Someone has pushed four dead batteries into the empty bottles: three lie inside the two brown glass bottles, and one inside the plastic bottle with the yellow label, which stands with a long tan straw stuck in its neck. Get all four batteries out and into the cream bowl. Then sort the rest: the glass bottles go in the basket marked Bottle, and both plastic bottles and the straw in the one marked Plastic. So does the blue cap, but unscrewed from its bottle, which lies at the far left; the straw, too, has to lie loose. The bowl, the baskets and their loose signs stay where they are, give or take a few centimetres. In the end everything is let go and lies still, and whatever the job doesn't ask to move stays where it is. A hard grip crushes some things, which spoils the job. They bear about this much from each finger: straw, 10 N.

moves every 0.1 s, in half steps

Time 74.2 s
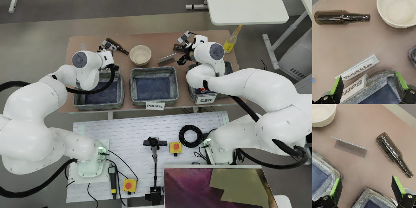C569 R541727416474580554573480565088e605632288 L432734405513585552589513457087e396631274

R510496506497498492500 L487498509
R519492511494494482500 L474498517
R542480525487488463500 L446494541
R556474533482484450500 L432492555
R570470542480484443500 L415490564497498500500
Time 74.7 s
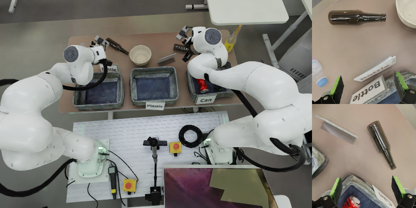C569 R552723421494590544558467575088e602632290 L419733414512585552590513458087e395631279

R566470543482484442500 L417492563496496499500
R568474540481484439500 L419494563489488498492
R568470543481482439500 L418498564484482497492
R572472542480482440500 L421502564476472497493
R575478541482484442500 L421504561471464496500
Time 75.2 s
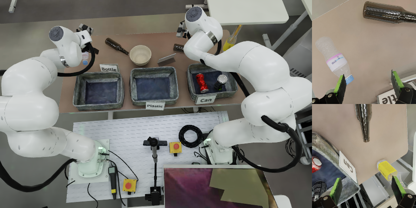C569 R571717430537588531523459588088e597632305 L397733429506591541596505474079e396633295

R580484542482484442460 L419508560461454496500
R583488545480482440460 L419506560459448496500
R588494545480482440460 L422508559456448496500
R590496546482482442460 L426508558457450497500
R594498544482482442465 L446504544469464497500
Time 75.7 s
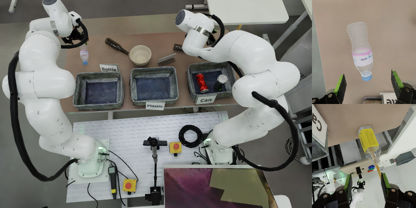C569 R594715441574562526488474596051e593636321 L377737442499600506598500518079e400642322

R594498544482482442474 L467498532479478497500
R591498544483482443484 L491496511491490498500
R587500543483482446494 L495496503
R563500531487486460500
R540500518493490475500
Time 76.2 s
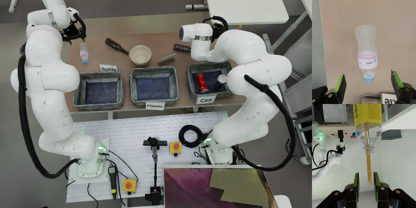C569 R615716451591529531468498595029e592640332 L374737445499600499597501525079e400647330

R512494508496496489500
R504494501
hold
hold
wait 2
R509504505 L500514500
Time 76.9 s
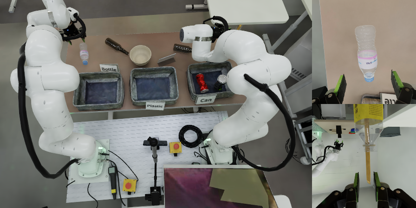C569 R616715451591526532467500594029e592640332 L374737445500600499597500525079e400648330

R519508509 L500526500
R541516520 L500562500
R553518527 L502584501
R550516525 L502596501501502498500
R537512519 L500586503
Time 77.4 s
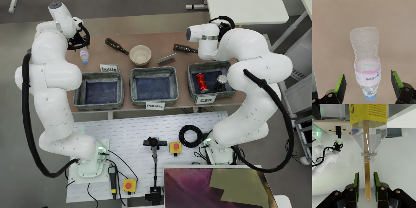C569 R627719456591526531468501595029e594641335 L375755445500600500597500524079e400650334

R518506510 L499562502
R513504506 L500548503
R505502504 L502528504
L500518503
R500500503502498501478 L499506502500500500460
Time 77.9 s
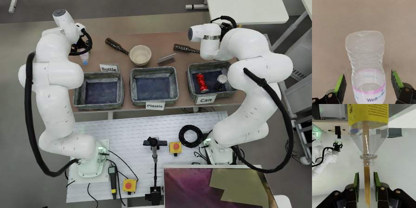C569 R629720457591526531467501595028e595642336 L374764445500600500597500524078e401653337

R502500501502498501478 L499502502500500500460
R502498501500498500481 L500502503500500500460
R501498498501500498491 L500502503500500500460
L499502502500500500460
L499502502500500500460
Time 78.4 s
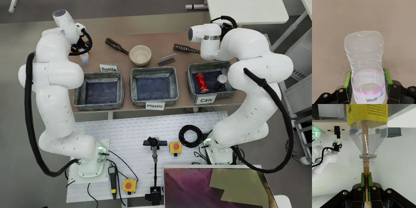C569 R629719457591526532467500594007e595642336 L374764445500600500597500524055e400653337

L500502500500500500460
L500502500500500500460
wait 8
R500490500
R500478500
R500448500 L500490500
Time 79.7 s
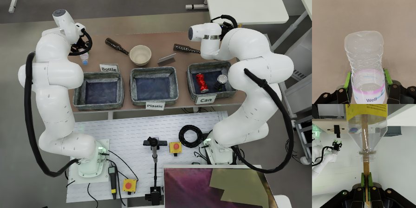C569 R629716457591525532467499594007e595641334 L374764445500600500597500524055e400653336

R500428500 L500478500
R500416497 L500448500
R500416497 L500424497
R500416497 L498410496
R498416499 L500416497
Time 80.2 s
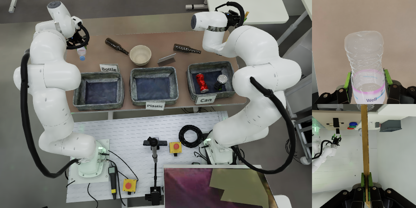C569 R629694457591525532467499594007e596637327 L374750445500600501597500524055e400649332

R498418499 L501418498
R500418500 L500416497
R501420498 L498416496
R501422498 L498418496
R500446500 L501440496
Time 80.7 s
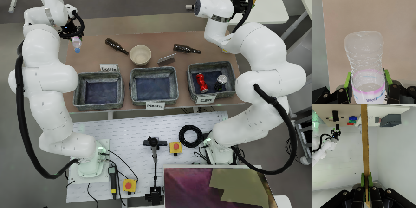C569 R629673457591525532467499594007e597635321 L374730445500600500597500524055e399646329

R500466500 L501460496
R500490500 L500484497
L498490499
L500494497
L500494497
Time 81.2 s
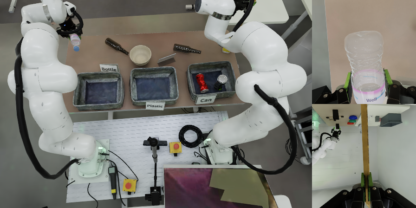C569 R629671457591525532467500594007e597635321 L374727445500600500597500524055e399646328

L500494497
L500494497
L500494497
L501496498
hold
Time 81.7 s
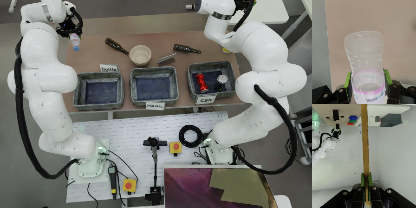C569 R629671457591525532467500594007e597635321 L374727445500600500597500524055e399646328

hold
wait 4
R485506490496500507500 L509498492497496497490
R472510481497502513500 L520498486495490496490
R439514458493504526500 L545494473494480489490
R419524441488504535500 L562492461492472485490
